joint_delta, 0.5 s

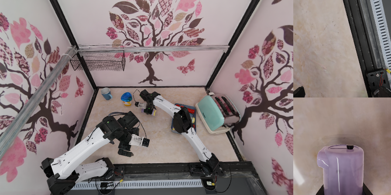R joints 40 151 140 -67 1 -34, 428 44 37, 18 12 -98, 94 -30 14, 38. L joints -49 63 70 -83 14 56, 95 132 219, -4 -33 -94, -96 28 -6, 93. Camera -125 66 879, 64 -1 -76, -2 -100 0

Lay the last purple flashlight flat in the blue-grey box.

R437333387447468436477 L500500500500500500501
